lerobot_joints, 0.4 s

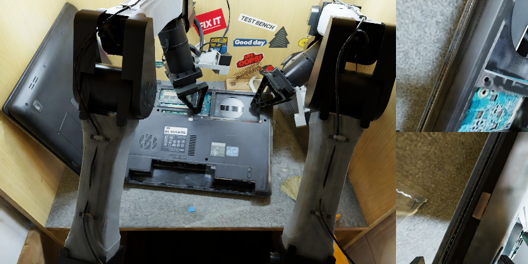R joints -16 138 121 -97 -37 114, 396 -160 81, -15 67 -72, -61 51 60, 57. L joints -14 137 127 -88 16 59, 409 5 82, -18 -23 -95, -93 -29 25, 91. Camera -80 -2 550, 64 -1 -77, -1 -100 1
{"right_j1.pos": -16.4, "right_j2.pos": 138.4, "right_j3.pos": 120.6, "right_j4.pos": -96.6, "right_j5.pos": -37.2, "right_j6.pos": 113.7, "right_grip.pos": 62, "left_j1.pos": -13.6, "left_j2.pos": 136.5, "left_j3.pos": 127.3, "left_j4.pos": -88.4, "left_j5.pos": 15.6, "left_j6.pos": 59.0, "left_grip.pos": 99}

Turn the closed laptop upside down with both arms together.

{"right_j1.pos": -14.7, "right_j2.pos": 139.8, "right_j3.pos": 124.6, "right_j4.pos": -96.7, "right_j5.pos": -39.0, "right_j6.pos": 114.8, "right_grip.pos": 59, "left_j1.pos": -14.7, "left_j2.pos": 138.4, "left_j3.pos": 128.0, "left_j4.pos": -90.5, "left_j5.pos": 14.1, "left_j6.pos": 58.0, "left_grip.pos": 96}
